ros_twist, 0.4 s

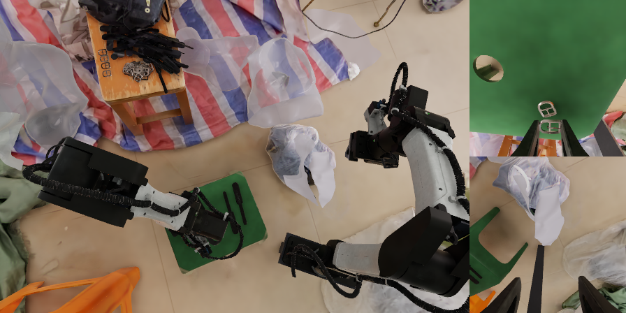R 278 -309 462, -1 0 -100, 18 -98 0, 58. L -4 60 311, 0 3 -100, -77 64 2, 22. Camera -4 4 1239, 22 -2 -98, 32 -94 9

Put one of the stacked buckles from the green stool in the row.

right_twist: {linear: {x: 0.000, y: 0.000, z: 0.000}, angular: {x: 0.00, y: 0.00, z: 0.00}}
right_gripper: {position: 0.058}
left_twist: {linear: {x: 0.000, y: -0.002, z: 0.001}, angular: {x: -0.01, y: 0.00, z: 0.00}}
left_gripper: {position: 0.000}
